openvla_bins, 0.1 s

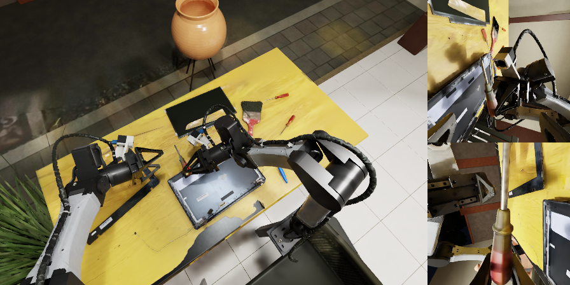R -82 89 686, -88 48 3, 24 38 89, 22. L -171 55 662, 83 -28 48, 30 -51 -81, 93. Camera 792, 0 -41 -91

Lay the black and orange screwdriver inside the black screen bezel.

128 128 130 128 128 129 0 134 126 131 128 128 128 255
